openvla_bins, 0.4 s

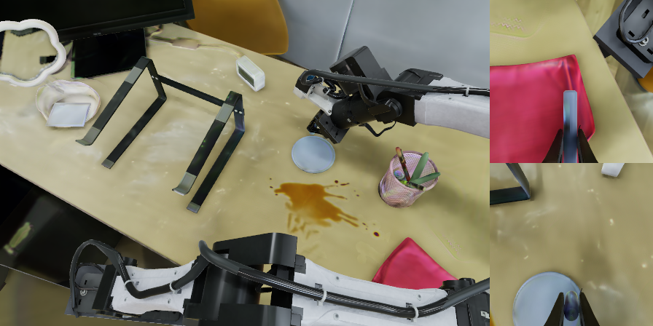R 154 -83 769, -44 12 89, 58 -72 38, 13. L 345 260 572, 46 28 85, 56 65 -51, 13. Camera 695, -4 -49 -87

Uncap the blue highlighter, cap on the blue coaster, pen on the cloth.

128 130 129 127 128 128 0 128 128 129 129 127 128 0
